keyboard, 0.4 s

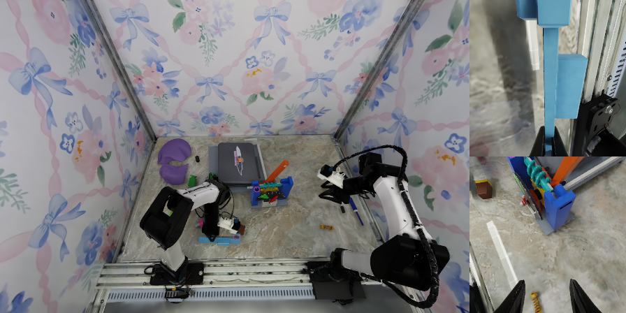R 349 688 370, -56 79 26, 45 2 89, 47. L -96 853 238, -2 87 -49, -2 -50 -87, 7. Camera 900, 0 78 62, 100 0 0

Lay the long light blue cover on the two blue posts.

R> a103 r8 w2 i6 e9 j3 x1 L> d32 r56 w58 i17 q24 l1 x7
